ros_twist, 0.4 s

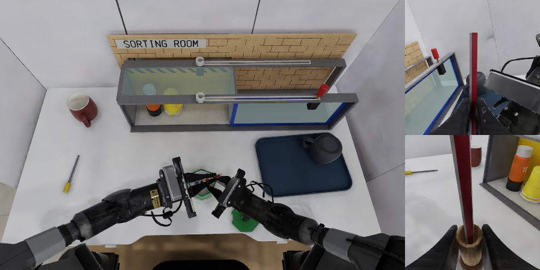R 214 -20 152, 55 79 -27, 83 -55 9, 20. L 189 -25 258, 32 -95 -6, -92 -29 -24, 6. Camera 2 2 868, 45 -1 -89, 0 -100 1

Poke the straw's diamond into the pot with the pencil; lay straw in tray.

right_twist: {linear: {x: 0.000, y: 0.000, z: 0.000}, angular: {x: 0.00, y: 0.00, z: 0.00}}
right_gripper: {position: 0.008}
left_twist: {linear: {x: 0.006, y: 0.003, z: -0.028}, angular: {x: 0.00, y: 0.00, z: 0.00}}
left_gripper: {position: 0.000}
